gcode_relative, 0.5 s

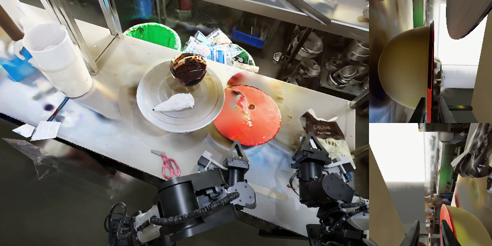R 265 -191 167, 98 -20 0, -1 -2 -100, 28. L 255 20 119, 99 -14 -1, 2 3 100, 17. Camera 3 190 745, 46 0 -89, 2 -100 1

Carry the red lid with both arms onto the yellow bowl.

T1 G91 G1 X0.0 Y0.0 Z0.0 A0.0 B0.0 C0.0 S28.6
T2 G91 G1 X-0.2 Y0.1 Z0.1 A0.1 B0.0 C0.2 S16.0
